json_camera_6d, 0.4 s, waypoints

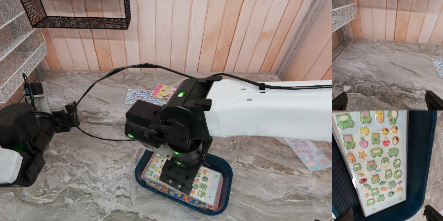R 52 133 463, 13 49 86, 46 -80 39, 82. L -323 -12 579, -12 -55 83, 99 -10 7, 91. Camera 534, 4 -71 -70
{"right": {"position": [0.052, 0.133, 0.463], "rotation": [-0.881, -0.341, 0.327, 0.455, -0.799, 0.393], "gripper": 0.082}, "left": {"position": [-0.323, -0.012, 0.579], "rotation": [-0.045, -0.828, -0.559, 0.992, -0.103, 0.073], "gripper": 0.091}}

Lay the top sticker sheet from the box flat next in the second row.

{"right": {"position": [0.054, 0.143, 0.470], "rotation": [-0.909, -0.289, 0.301, 0.413, -0.731, 0.544], "gripper": 0.090}, "left": {"position": [-0.323, -0.013, 0.579], "rotation": [-0.045, -0.828, -0.559, 0.992, -0.102, 0.072], "gripper": 0.091}}
